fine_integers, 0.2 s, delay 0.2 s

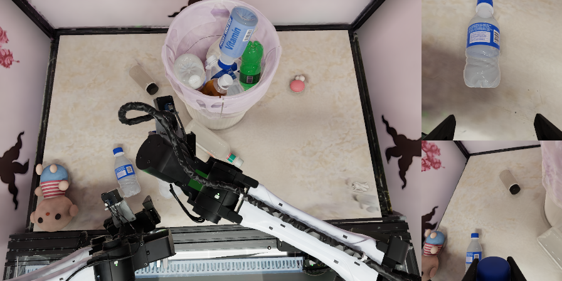R 287 110 253, 61 49 -62, 31 -87 -38, 30. L 124 208 85, 58 17 -80, 37 -93 7, 81. Camera 155 -2 759, 22 -1 -98, -4 -100 1
28743,10980,25336,-24497,-2031,-9882,2953,12361,20845,8475,-28669,-5893,-9804,8071

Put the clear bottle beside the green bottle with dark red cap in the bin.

34618,5603,39692,-21524,-315,-14412,0,12580,21871,8991,-28061,-5513,-10139,8148
